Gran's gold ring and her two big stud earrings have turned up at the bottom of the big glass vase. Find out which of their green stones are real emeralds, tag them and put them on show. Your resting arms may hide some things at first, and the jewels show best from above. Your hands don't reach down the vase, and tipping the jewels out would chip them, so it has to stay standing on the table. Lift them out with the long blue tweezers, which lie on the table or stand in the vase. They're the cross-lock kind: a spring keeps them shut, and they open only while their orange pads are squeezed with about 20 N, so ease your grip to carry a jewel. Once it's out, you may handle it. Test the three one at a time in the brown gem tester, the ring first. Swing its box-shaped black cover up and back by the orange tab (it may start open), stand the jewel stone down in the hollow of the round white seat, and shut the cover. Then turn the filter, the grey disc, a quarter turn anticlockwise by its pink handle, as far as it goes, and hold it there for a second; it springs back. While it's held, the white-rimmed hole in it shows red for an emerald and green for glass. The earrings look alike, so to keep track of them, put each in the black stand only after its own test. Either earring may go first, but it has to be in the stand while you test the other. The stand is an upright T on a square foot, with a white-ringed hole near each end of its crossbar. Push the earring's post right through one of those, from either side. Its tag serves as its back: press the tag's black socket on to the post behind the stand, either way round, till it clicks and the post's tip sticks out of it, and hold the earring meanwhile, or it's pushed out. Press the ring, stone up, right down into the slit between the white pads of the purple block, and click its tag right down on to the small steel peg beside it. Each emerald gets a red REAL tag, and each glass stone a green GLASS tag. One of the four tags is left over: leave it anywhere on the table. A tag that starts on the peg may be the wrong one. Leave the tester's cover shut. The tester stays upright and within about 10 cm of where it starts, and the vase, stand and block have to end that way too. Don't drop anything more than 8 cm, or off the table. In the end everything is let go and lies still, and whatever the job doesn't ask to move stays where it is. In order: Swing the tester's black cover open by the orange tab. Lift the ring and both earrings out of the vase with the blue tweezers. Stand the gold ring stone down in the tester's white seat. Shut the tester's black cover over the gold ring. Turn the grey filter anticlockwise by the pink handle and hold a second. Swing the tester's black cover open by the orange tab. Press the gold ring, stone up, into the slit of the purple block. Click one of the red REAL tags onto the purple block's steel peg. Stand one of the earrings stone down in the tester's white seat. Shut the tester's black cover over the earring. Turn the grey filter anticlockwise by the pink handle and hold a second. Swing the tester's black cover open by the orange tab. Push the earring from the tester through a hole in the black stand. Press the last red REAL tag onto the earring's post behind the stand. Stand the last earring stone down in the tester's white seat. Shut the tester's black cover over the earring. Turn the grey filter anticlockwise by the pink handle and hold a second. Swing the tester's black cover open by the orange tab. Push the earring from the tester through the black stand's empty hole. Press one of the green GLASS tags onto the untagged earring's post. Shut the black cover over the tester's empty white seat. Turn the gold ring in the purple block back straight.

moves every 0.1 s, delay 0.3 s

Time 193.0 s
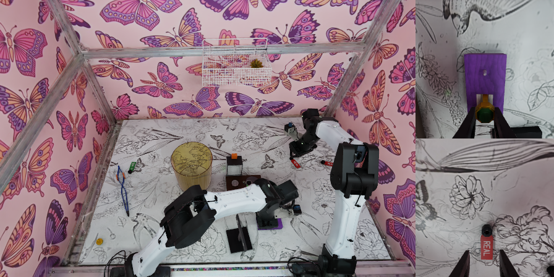C551 R589712398491598518590500543032 L545713324518598505503504400021

L499503499
L499503499
L499503499
L500501500499500500516
L500500501500500500516
L499495500500500500512
L499490501
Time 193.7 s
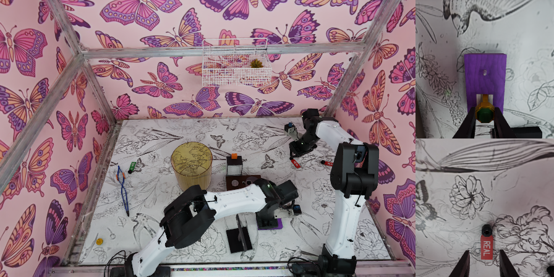C551 R589712398491598518590500543032 L545713324519598505503505400023

L497476500
L495463500
L496455500
L498448501
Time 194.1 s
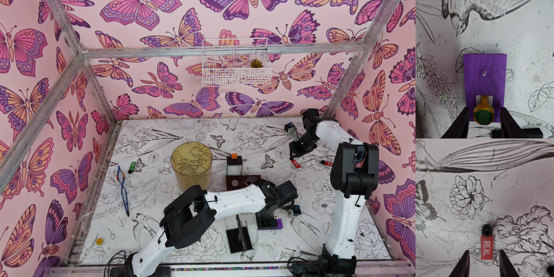C551 R589712398491598518590500543032 L545713324519598505503504400036

L498456501
L497463500
L497470500
L498473501
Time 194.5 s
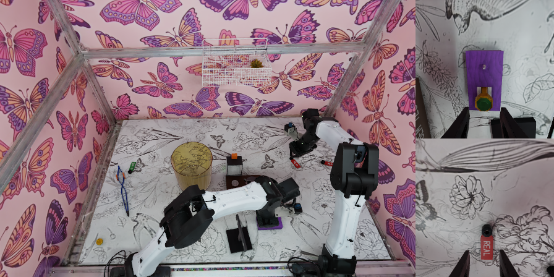C551 R589712398491598518590500543032 L545708324517599504503504400036

L500472502502500497500
L501472502502500496500
L502474502502500496500
L501482502501500497500
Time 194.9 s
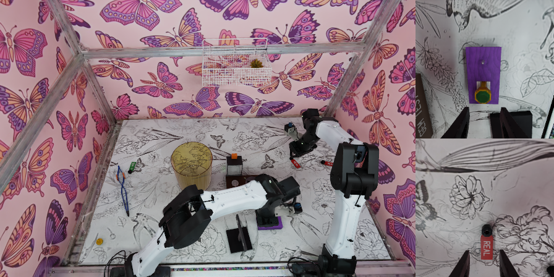C551 R589712398491598518590500543032 L543707323515599503503503400036

L500493501
L499503500
L499506499
L499506500
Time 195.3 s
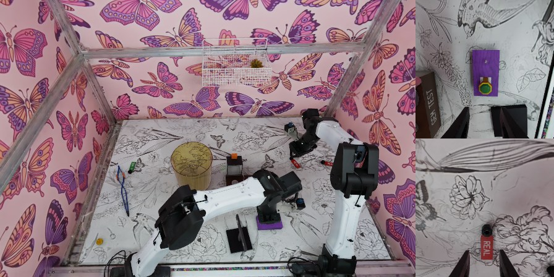C551 R589712398491598518590500543032 L544699324520598505503505400036

L500506500
L500506500
L500506499
L500506499
L500506499
L500505500
L500505500
R500504501 L500505500
R501507502 L500505500
R501513504 L499505500
R501517504 L499504500
R500517504
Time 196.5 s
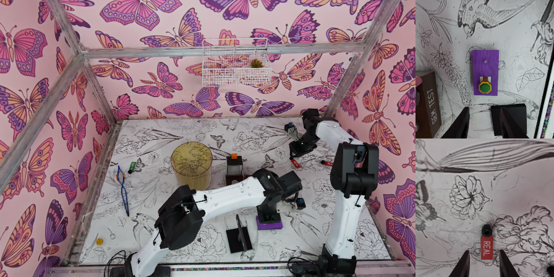C551 R589712398491598518590500543032 L544699323520598505503505400036

R500512503
R500511501
R500511500
R500513499
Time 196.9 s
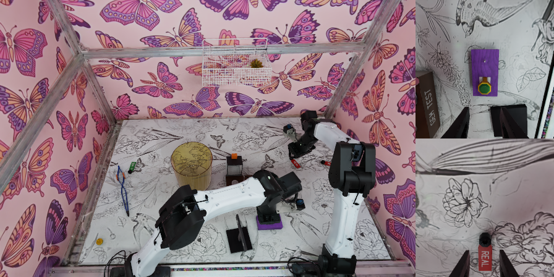C551 R590716399491598518590500543032 L544700323519598505503504400036

R499514498
R499514497
R499514496
R499512496
